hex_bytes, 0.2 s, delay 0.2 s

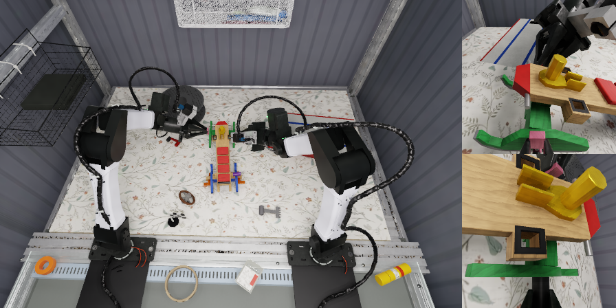R 28 737 592, -73 46 50, 3 -71 70, 13. L -107 721 598, 96 26 -2, -2 2 -100, 11. Camera 818, -1 83 56, 100 1 0

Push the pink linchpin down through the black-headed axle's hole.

800800800800800800FFF800800800800800800FFF
